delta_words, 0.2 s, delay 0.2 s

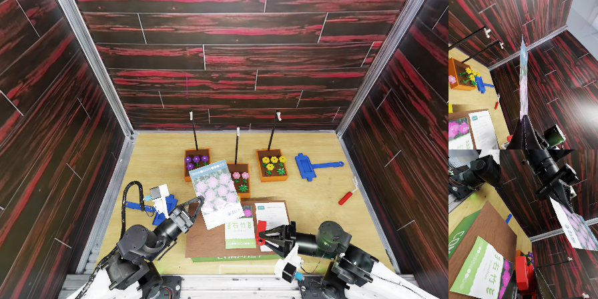R 112 675 215, -97 15 21, -5 -90 43, 18. L -70 584 289, 70 -14 70, 23 -88 -41, 2. Camera 914, 0 78 63, 100 0 0

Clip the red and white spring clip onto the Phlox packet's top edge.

R left 30 up 20 near 32 tipaway 20 ccw 13 tipleft 8 close 13 L close 2
